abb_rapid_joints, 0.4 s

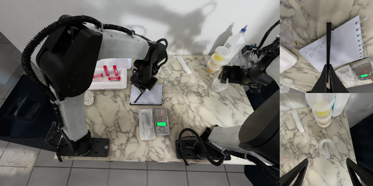R joints -36 73 48 -35 -14 -24, 271 -377 126, 52 -8 -85, -15 -99 0, 93. L joints -42 111 77 -58 0 -11, 253 0 50, -3 2 -100, -53 -85 0, 6. Camera -83 1 573, 52 2 -85, 2 -100 -1
T_ROB_R: MoveAbsJ [-36.0,73.2,47.5,-35.3,-14.5,-23.7], vmax, fine, tool0;
T_ROB_R: g_MoveTo 93.3;
T_ROB_L: MoveAbsJ [-42.0,110.6,76.6,-57.8,0.2,-10.6], vmax, fine, tool0;
T_ROB_L: g_MoveTo 6.2;

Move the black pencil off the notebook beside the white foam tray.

T_ROB_R: g_MoveTo 94.0;
T_ROB_L: MoveAbsJ [-41.8,109.5,77.2,-58.3,0.5,-10.4], vmax, fine, tool0;
T_ROB_L: g_MoveTo 0.0;
